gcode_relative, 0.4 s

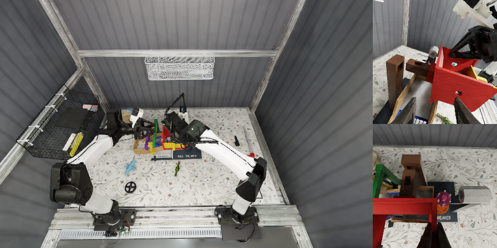R 331 -44 289, 71 1 -70, 2 -100 0, 6. L 354 113 278, 14 -98 -13, -95 -17 26, 47. Camera -119 -55 894, 63 0 -78, -1 -100 -1

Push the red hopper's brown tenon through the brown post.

T1 G91 G1 X3.7 Y-0.8 Z-9.5 A0.0 B0.1 C0.0 S0.0
T2 G91 G1 X0.0 Y0.0 Z0.0 A0.0 B0.0 C0.0 S46.4
